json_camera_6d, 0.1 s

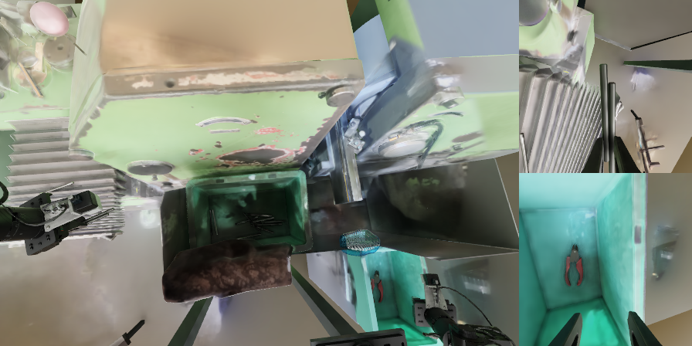R 517 403 748, 24 1 97, 97 -6 -24, 45. L -402 112 527, 19 19 96, 42 87 -25, 11. Camera 859, 5 -19 -98
{"right": {"position": [0.517, 0.403, 0.748], "rotation": [-0.056, -0.998, 0.024, 0.969, -0.060, -0.241], "gripper": 0.045}, "left": {"position": [-0.402, 0.112, 0.527], "rotation": [0.886, -0.457, -0.083, 0.425, 0.870, -0.252], "gripper": 0.011}}

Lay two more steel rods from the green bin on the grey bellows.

{"right": {"position": [0.517, 0.404, 0.748], "rotation": [-0.056, -0.998, 0.024, 0.968, -0.060, -0.243], "gripper": 0.046}, "left": {"position": [-0.473, 0.083, 0.549], "rotation": [0.890, -0.441, -0.115, 0.426, 0.895, -0.134], "gripper": 0.000}}
